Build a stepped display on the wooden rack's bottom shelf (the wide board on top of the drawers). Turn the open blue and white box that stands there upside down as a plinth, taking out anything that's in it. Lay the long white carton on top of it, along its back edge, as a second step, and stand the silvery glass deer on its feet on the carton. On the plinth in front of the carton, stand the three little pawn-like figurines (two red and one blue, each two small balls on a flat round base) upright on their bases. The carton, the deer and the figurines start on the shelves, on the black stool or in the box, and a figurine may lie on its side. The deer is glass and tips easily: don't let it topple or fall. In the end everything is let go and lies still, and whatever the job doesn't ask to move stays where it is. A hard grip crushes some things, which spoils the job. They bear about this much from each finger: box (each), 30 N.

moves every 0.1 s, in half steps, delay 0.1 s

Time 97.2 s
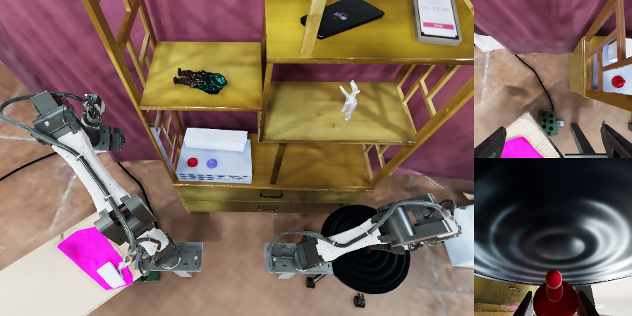C560 R616752311454589504487498401040 L400670369502587550600500496092

R514482502501500492500
R512484501501500492500
R508488501
R504494500
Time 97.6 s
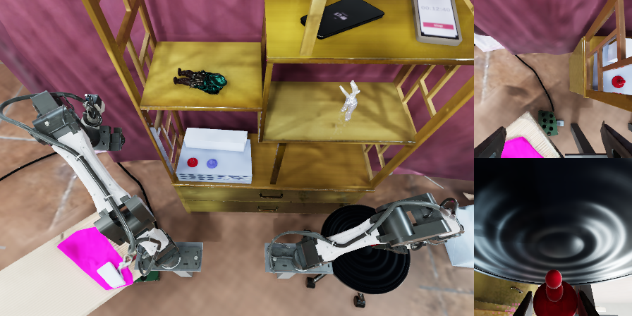C560 R617750311457590505487499401040 L400670369502587550600500496092

hold
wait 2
R480480516506490497500
R460460535511482495500
R435460549515474492500
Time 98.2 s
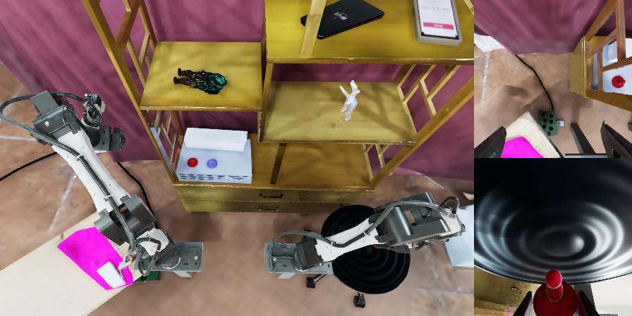C560 R617748312459591505489500401040 L400670369502587550600500496092

R420474555517472492500
R415492554517472494500
R439502535512480499500
R439494533512480499500
